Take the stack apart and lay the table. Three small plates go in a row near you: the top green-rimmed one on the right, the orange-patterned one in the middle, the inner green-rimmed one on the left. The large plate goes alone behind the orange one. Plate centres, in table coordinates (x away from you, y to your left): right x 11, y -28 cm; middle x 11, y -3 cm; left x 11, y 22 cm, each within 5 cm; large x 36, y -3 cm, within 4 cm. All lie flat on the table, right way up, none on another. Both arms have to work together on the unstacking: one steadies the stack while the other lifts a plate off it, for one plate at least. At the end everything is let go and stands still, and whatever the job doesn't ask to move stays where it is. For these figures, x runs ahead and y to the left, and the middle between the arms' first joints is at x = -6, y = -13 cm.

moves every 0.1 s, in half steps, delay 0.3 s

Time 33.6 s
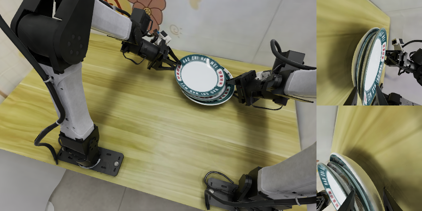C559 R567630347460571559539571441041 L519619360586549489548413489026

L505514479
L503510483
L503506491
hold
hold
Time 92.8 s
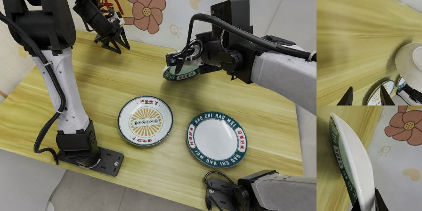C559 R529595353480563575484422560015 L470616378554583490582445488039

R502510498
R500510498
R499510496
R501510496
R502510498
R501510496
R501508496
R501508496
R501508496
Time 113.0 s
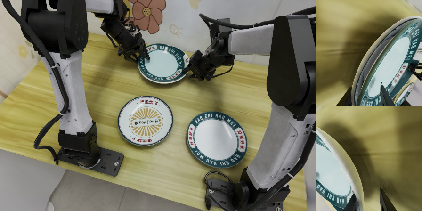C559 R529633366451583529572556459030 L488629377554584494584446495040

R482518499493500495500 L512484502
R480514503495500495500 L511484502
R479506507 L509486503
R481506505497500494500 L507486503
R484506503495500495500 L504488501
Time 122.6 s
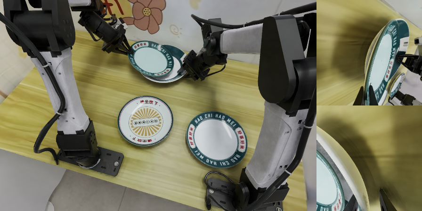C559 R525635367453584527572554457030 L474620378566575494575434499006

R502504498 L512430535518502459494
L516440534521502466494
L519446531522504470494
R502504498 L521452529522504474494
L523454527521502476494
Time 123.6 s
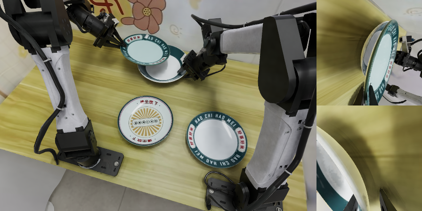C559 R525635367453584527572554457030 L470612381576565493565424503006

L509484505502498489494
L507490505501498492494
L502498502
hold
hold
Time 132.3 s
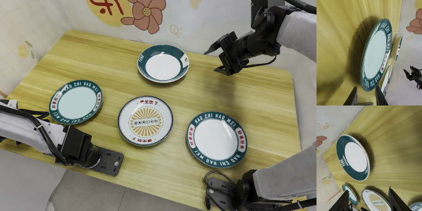C559 R545604354457580542556560443057 L411626314560554559538416539031

L489482496487500508500
L491492497490498504500
L491492497495498505500
L490492500495500505500
L490492500497500505500
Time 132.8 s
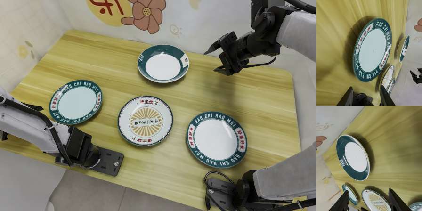C559 R545604354457580542556560443058 L410619313554565554546424546040

L492492499497500505500
L496494501
L498496500
hold
hold
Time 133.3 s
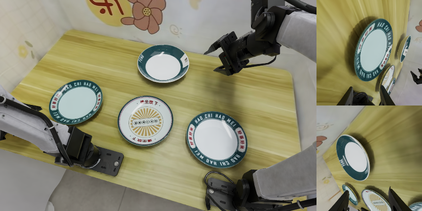C559 R545604354457580542556560443058 L410619313553567552547425548040

hold
hold
hold
hold
hold
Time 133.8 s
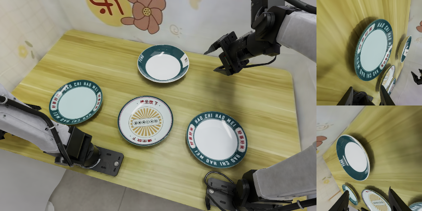C559 R545604354457580542556560443057 L409618313553567552547426548040

hold
hold
hold
hold
hold
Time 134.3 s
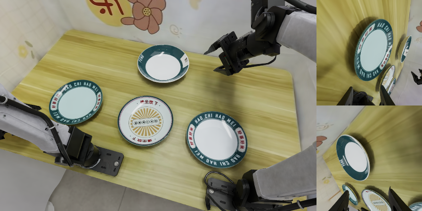C559 R545604354457580542556560443058 L409618313553567552547426548040

hold
hold
hold
hold
hold
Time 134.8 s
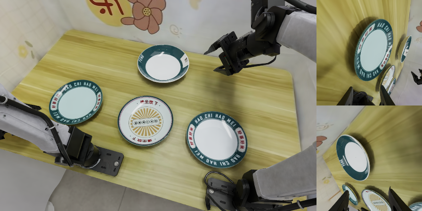C559 R545604354457580542556560443058 L409618313553567552547426548040

done
